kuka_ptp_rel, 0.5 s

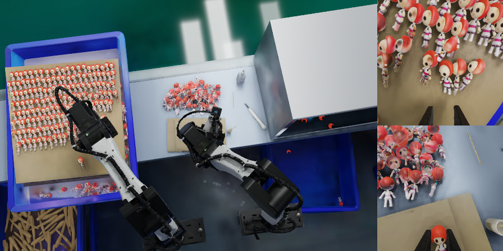R joints 40 102 51 -17 33 57, 334 -12 34, 59 -23 -78, -41 -91 -4, 17. L joints 28 100 85 -58 0 1, 341 347 149, 26 13 -96, 45 -89 0, 22. Camera 29 110 1413, 23 -3 -97, -15 -99 0

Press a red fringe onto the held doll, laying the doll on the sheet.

R: PTP_REL {A1 -0.11, A2 -0.11, A3 -0.02, A4 0.06, A5 -0.16, A6 0.04}
R: GRIP(31.8)
L: PTP_REL {A1 0.06, A2 0.05, A3 -0.13, A4 -0.07, A5 0.29, A6 0.06}
L: GRIP(22.2)
